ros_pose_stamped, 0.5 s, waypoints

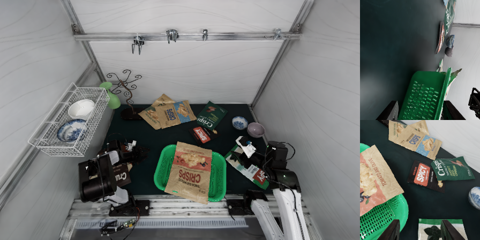R 211 -234 241, 73 47 -50, 63 -75 21, 46. L 273 242 81, 41 -80 -44, 24 -37 90, 50. Camera -132 50 885, 64 -1 -77, -1 -100 0
right_pose: {position: {x: 0.2113, y: -0.2338, z: 0.2407}, orientation: {x: -0.794, y: -0.344, z: -0.494, w: 0.082}}
right_gripper: {position: 0.0458}
left_pose: {position: {x: 0.2730, y: 0.2424, z: 0.0814}, orientation: {x: 0.820, y: 0.215, z: 0.112, w: 0.519}}
left_gripper: {position: 0.0502}

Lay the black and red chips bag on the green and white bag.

right_pose: {position: {x: 0.2472, y: -0.2863, z: 0.2707}, orientation: {x: -0.652, y: -0.500, z: -0.499, w: -0.275}}
right_gripper: {position: 0.0410}
left_pose: {position: {x: 0.3828, y: 0.1156, z: 0.0753}, orientation: {x: 0.821, y: 0.046, z: 0.062, w: 0.566}}
